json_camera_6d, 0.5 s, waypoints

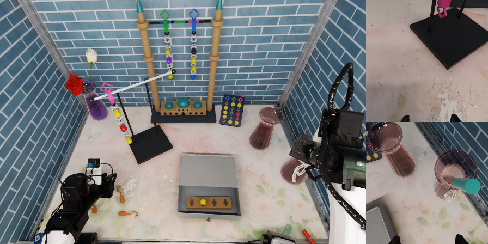R 364 82 571, 31 4 95, 86 41 -30, 49. L -293 217 781, 18 -28 94, 98 1 -18, 36. Camera 847, -3 -65 -76
{"right": {"position": [0.364, 0.082, 0.571], "rotation": [0.399, -0.912, -0.096, 0.862, 0.409, -0.300], "gripper": 0.049}, "left": {"position": [-0.293, 0.217, 0.781], "rotation": [-0.043, -0.959, -0.281, 0.983, 0.010, -0.184], "gripper": 0.036}}

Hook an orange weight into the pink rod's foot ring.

{"right": {"position": [0.432, 0.097, 0.590], "rotation": [0.433, -0.898, -0.073, 0.835, 0.430, -0.344], "gripper": 0.050}, "left": {"position": [-0.285, 0.252, 0.774], "rotation": [-0.180, -0.983, 0.032, 0.983, -0.181, -0.029], "gripper": 0.036}}
